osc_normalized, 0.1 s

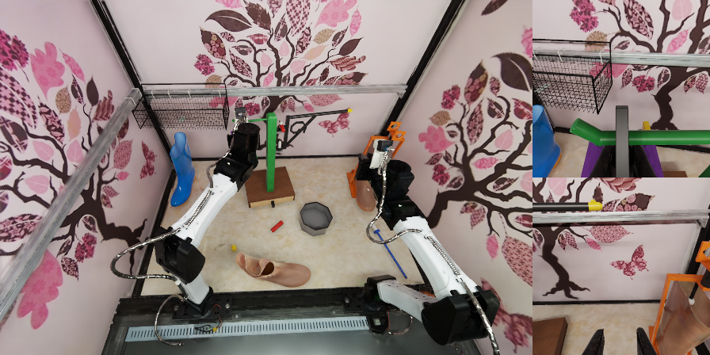R 386 -286 379, 99 -2 -11, -2 -100 0, 24. L 475 147 438, 98 16 -14, 16 -99 0, 18. Camera -137 84 911, 64 -3 -77, -4 -100 0

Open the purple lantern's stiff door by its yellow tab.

[0.000, 0.000, 0.000, 0.000, 0.000, 0.000, 0.48, -0.001, 0.016, 0.008, 0.000, 0.000, 0.000, 1.00]
